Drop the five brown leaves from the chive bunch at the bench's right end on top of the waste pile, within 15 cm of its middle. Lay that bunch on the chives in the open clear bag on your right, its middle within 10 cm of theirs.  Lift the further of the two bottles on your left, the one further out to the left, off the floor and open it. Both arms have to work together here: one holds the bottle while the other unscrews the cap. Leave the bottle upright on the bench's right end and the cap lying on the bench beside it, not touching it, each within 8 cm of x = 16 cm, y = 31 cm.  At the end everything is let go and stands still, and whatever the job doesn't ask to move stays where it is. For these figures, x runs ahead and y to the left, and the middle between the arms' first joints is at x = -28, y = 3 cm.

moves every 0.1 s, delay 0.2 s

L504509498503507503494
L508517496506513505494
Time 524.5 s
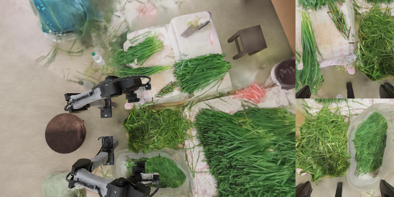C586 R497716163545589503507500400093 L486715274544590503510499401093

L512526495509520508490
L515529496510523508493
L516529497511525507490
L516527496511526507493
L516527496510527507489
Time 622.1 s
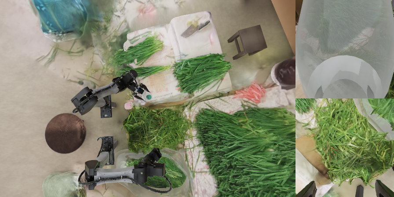C586 R509743180529594515435531431081 L500757265577528443440502420061

R478479517498513509505 L513505465505512493490
R479483519498514509505 L513504465505512492490
R480489520498514510500 L512504464505511491490
R480492520498515511500 L512504464504511491490
R482493520497515510500 L510504464504511490490
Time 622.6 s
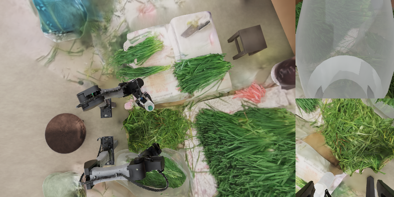C586 R506732191528594517428533439085 L504761249565526429425506434061

R484494521497516510500 L510503465503511490490
R484497521497516509500 L510502464503511489490
R485500521496516509500 L510501463502511488490
R486503521496516509500 L511499465501510487490
R488503521496516508500 L512497469500509486490
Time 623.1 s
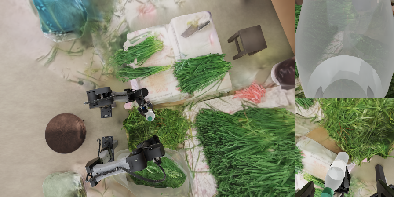C586 R503727205524595518419530450085 L504766232551524417414510450061

R490505510495513506500 L513491481500505487490
R490505507494512506500 L513486492501502488490
R491505505494511505500 L512484498501499489490
R492505507494510504500 L510486500501499491490
R492506504494508504500 L509488500501499492490
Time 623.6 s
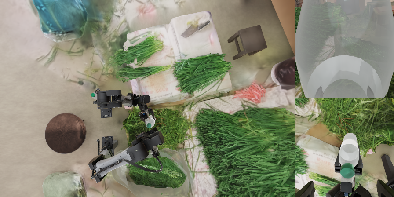C586 R502727216520596519412526460085 L505768224544521413410514458061

R493506500494508504500 L508490500501499493490
R494505498493507503500 L507491500501499494490
R493505498493506503500 L505494500501499496490
R492505499493505503500 L503497500
R493505499493505503500 L502498500
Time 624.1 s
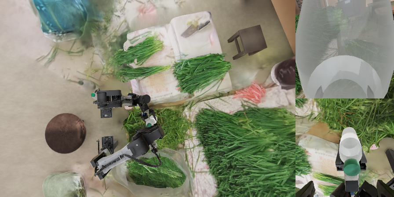C586 R502727221520596519409525466085 L507766224545518413411519458061

R493505498493505503500 L502499501
R493506495493505503500 L502499501
R493506491492504502500
R493505490492503502500
R493505489492502502500
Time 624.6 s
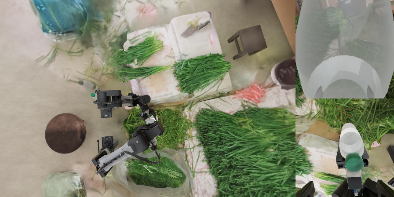C586 R502728224519596519408524469085 L508766224546518413412520457061

R493505490492502502500
R493505490492502502500
R494504491493502502500
R496503493495501501500
R498502495
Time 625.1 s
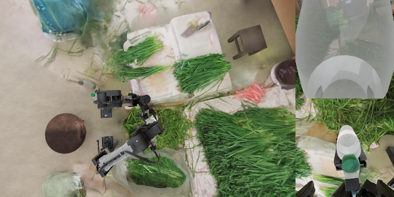C586 R501728222518597515407522469085 L508765224546518413412521457061

R499501498
hold
hold
hold
R500505501
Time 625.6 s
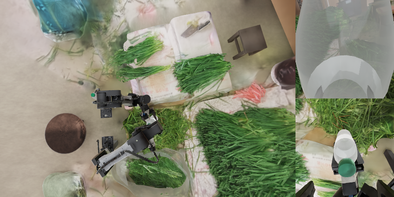C586 R501729221518598512407521469085 L508766224546518413412520457061

R500509502
R501512503
R503510505502500497500
R504503504503500496500
R504500504503500495500
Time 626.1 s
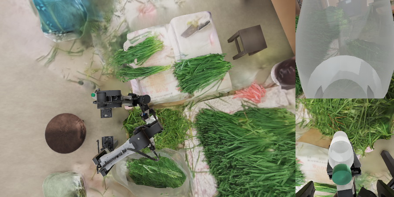C586 R500734221514599509406516469085 L508766224546519413412520457061

R505497504503500495500
R503499503503500496500
R503500503503500496500
R502501503503500496500
R503500503503500495500
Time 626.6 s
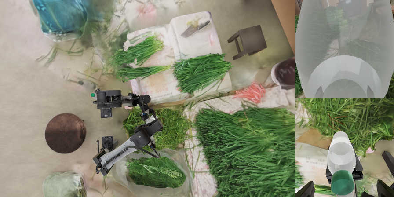C586 R500738222515598509407517469085 L508766224546519413412520457061

R503497503503500495500
R503494502503501496500
R503493502503501496500
R502492501502500496500
R502493501502500497500
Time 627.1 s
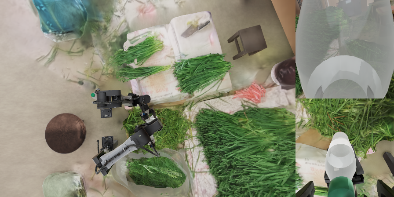C586 R500740222515598510407518469085 L508766224546519413412520457061

R501493501502500497500
R501493501502500497500
R501495500
R500498500
hold
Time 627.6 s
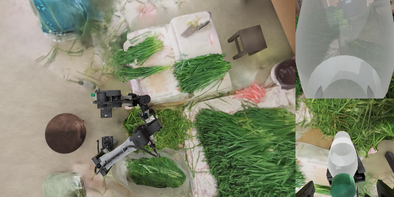C586 R501738222518598511407521469085 L508766224546519413412520457061

R500502500
hold
hold
R500501500500500501460
R500501500500500501460
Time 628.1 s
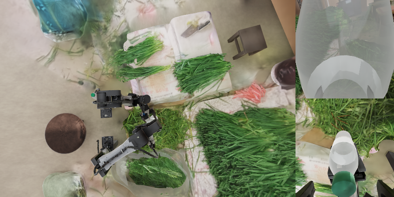C586 R501737222519598512407522469085 L508766224546519413412520457061

R500501500500500501460
R500501500500500501460
R501501501500500500462
R500501501500500501471
R500501501500500501471
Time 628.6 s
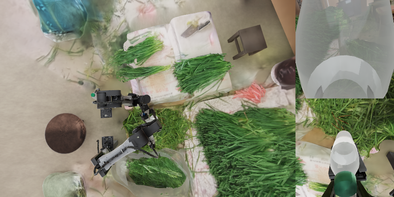C586 R501737223519597512407522469029 L508766224546518413412521457061

R500501501500500501471
R500501501495477498490
R500501501491454495490
R500501500487435492490
R500501500485424491490
R500501500484419491490
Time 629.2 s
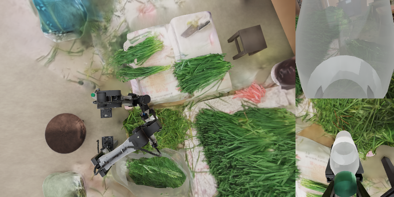C586 R501737222519597512421523443029 L508766224546519413412520457061

R500501500483417490490
R500501501483416490490
R500501501483416490490
R500501500483416490490
R499502501483415491490
